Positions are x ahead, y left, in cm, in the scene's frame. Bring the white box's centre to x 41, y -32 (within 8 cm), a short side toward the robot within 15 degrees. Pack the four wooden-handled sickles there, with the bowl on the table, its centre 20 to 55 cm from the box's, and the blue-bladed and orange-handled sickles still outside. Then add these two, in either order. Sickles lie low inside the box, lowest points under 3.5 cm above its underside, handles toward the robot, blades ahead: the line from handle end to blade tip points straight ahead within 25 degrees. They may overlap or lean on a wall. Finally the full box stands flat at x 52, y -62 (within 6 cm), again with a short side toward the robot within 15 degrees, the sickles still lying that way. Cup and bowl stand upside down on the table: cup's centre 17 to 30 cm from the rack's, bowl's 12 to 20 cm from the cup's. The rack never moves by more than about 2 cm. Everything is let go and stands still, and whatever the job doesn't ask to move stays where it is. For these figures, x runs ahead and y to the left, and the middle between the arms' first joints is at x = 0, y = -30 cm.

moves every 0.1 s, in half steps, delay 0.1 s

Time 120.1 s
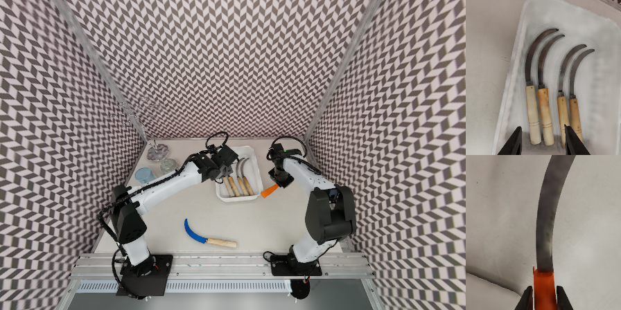C551 R560669344520598509559495420019 L487652354506580559593474525037

R448426513504466506490 L442512477490512511500
R437456512501456507490 L437510475490514513500
R429478515497446505490 L426514470489516515500
R422482525499442506490 L421512470489516515500
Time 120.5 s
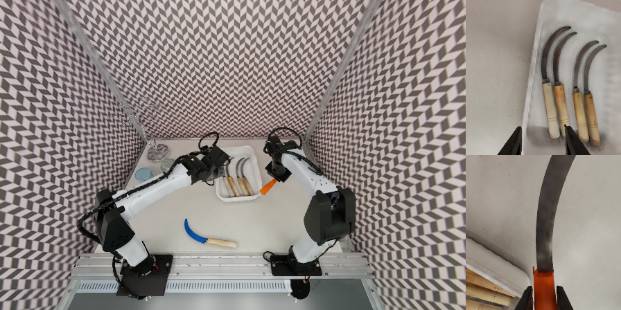C551 R553662347518598513573495432019 L477650351505581558595478522037

R419484531500442509490 L422514468488518516505
R418480532502442510490 L425514467486518516505
R418478534504440511490 L425518462485518517500
R417478536504440511490 L423520462485518517500
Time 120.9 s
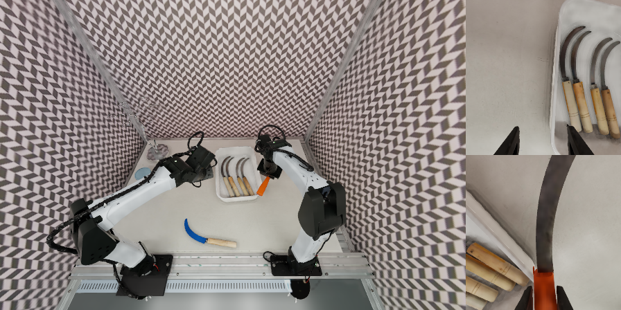C551 R543662351514598515589494455019 L465648348505582557597483517042

R416478533504440511490 L422520459483518518500
R416478533504438511490 L422520459483520518500
R414478532502438510490 L424520460483520518500
R414478532502438510490 L425524458483520518500
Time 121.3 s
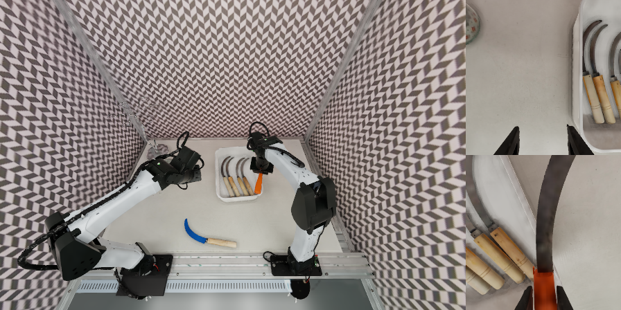C551 R533661356509598518598494482019 L453647344503583555599489512042

R413480530502438510490 L427522459483520517505
R416480524502438510490 L428522460482520516505
R435480516502454510490 L452524466483516512500
R438478515502458510490 L465526470483516512500
